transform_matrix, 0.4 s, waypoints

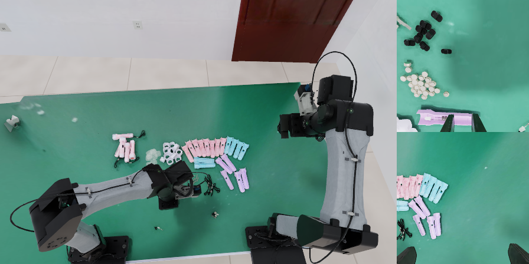R 270 -354 315, 45 1 -89, -1 -100 -2, 92. L 146 51 56, 4 -9 -100, -100 -6 -4, 18. Camera -85 -31 900, 52 -3 -85, -7 -100 0
right matrix: 0.891 -0.011 0.453 0.270 -0.019 -1.000 0.014 -0.354 0.453 -0.021 -0.891 0.315; gripper: 0.092
left matrix: 0.057 -0.997 0.043 0.146 -0.994 -0.061 -0.089 0.051 0.092 -0.038 -0.995 0.056; gripper: 0.018

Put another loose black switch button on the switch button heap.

right matrix: 0.891 -0.010 0.454 0.270 -0.019 -1.000 0.015 -0.354 0.454 -0.022 -0.891 0.315
left matrix: 0.349 -0.937 0.026 0.068 -0.931 -0.350 -0.102 0.112 0.105 0.011 -0.994 0.047; gripper: 0.020
